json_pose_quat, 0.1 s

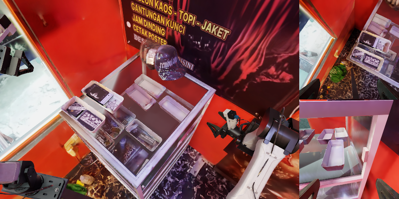R 453 -346 124, 62 76 -21, 77 -63 -1, 91. L 270 352 546, 48 -1 -88, -2 -100 1, 92. Camera -22 -103 928, 55 10 -83, 19 -98 0
{"right": {"position": [0.453, -0.346, 0.124], "rotation": [0.273, -0.704, -0.331, -0.566], "gripper": 0.091}, "left": {"position": [0.270, 0.352, 0.546], "rotation": [0.004, 0.968, -0.007, 0.249], "gripper": 0.092}}

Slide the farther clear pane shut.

{"right": {"position": [0.451, -0.347, 0.127], "rotation": [0.273, -0.705, -0.329, -0.566], "gripper": 0.092}, "left": {"position": [0.271, 0.352, 0.546], "rotation": [0.005, 0.969, -0.007, 0.248]}}
